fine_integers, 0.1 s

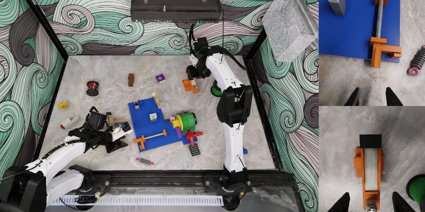R 510 -193 105, 25 6 -97, 23 -97 0, 60. L 178 154 55, 16 -60 -78, -93 -37 9, 38. Camera -90 0 890, 48 -1 -88, 0 -100 1
50961,-19302,10520,-30670,-3643,-4048,5983,17842,15401,5502,21853,-14327,6796,3808

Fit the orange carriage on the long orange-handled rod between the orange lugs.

50955,-19304,10519,-30671,-3643,-4044,6010,18252,14349,6776,20543,-15170,8273,3918
